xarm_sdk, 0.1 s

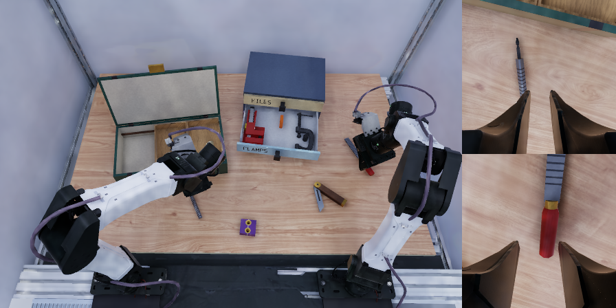R 358 -400 44, 27 16 -95, 41 -91 -4, 43. L 252 131 102, 54 13 -83, 37 -92 10, 21. Camera -176 13 974, 52 2 -85, 1 -100 -1
right.set_servo_cartesian([357.8, -400.3, 44.0, -177.8, -18.1, 23.8])
right.set_gripper_position(421)
left.set_servo_cartesian([251.6, 131.3, 101.9, 172.9, -33.2, 25.9])
left.set_gripper_position(201)

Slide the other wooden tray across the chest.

right.set_servo_cartesian([369.0, -404.6, 50.6, -179.7, -21.2, 22.6])
right.set_gripper_position(423)
left.set_servo_cartesian([306.3, 140.7, 115.0, 183.0, -29.6, 12.5])
left.set_gripper_position(87)
